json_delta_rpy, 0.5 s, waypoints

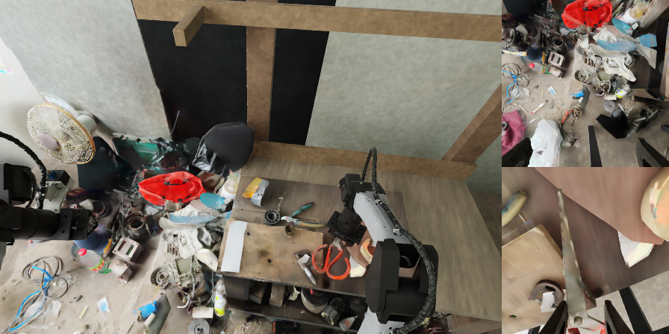R 335 -341 92, -4 0 -100, -60 -80 2, 35. L 276 354 310, 48 0 -88, -1 -100 0, 93. Camera -41 -60 874, 66 -1 -75, -1 -100 0

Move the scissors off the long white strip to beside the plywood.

{"right": {"position": {"x": -27.1, "y": -206.6, "z": 7.6}, "rotation": {"roll": -0.3, "pitch": -2.3, "yaw": -11.4}, "grip": 0.00}}
